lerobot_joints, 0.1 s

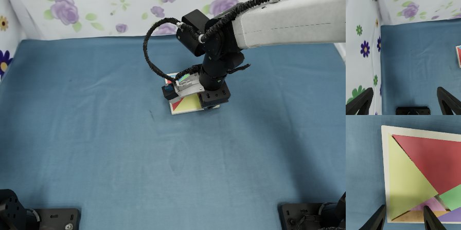R joints 39 117 79 -48 2 -65, 302 -73 18, 7 1 -100, 97 24 7, 54. L joints 12 78 99 -85 6 12, 277 351 316, 46 -1 -89, -2 -100 0, 94. Camera -5 31 497, 47 -3 -88, -2 -100 3
{"right_j1.pos": 39.0, "right_j2.pos": 116.5, "right_j3.pos": 78.6, "right_j4.pos": -48.3, "right_j5.pos": 2.2, "right_j6.pos": -64.9, "right_grip.pos": 57, "left_j1.pos": 12.2, "left_j2.pos": 78.1, "left_j3.pos": 99.2, "left_j4.pos": -84.6, "left_j5.pos": 5.9, "left_j6.pos": 12.0, "left_grip.pos": 100}

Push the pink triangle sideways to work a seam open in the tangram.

{"right_j1.pos": 38.9, "right_j2.pos": 107.7, "right_j3.pos": 78.1, "right_j4.pos": -48.6, "right_j5.pos": 1.9, "right_j6.pos": -65.8, "right_grip.pos": 59, "left_j1.pos": 12.2, "left_j2.pos": 78.1, "left_j3.pos": 99.2, "left_j4.pos": -84.6, "left_j5.pos": 5.9, "left_j6.pos": 12.0, "left_grip.pos": 100}
